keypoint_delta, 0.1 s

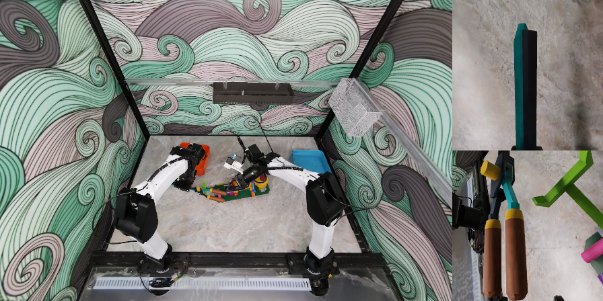R 19 737 405, -79 54 -28, 23 69 69, 32. L -182 744 416, -23 97 8, 26 -2 97, 12. Camera 887, 0 76 65, 100 -1 0

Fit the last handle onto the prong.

R503490497498492494496498502 L500500500497500489503500512
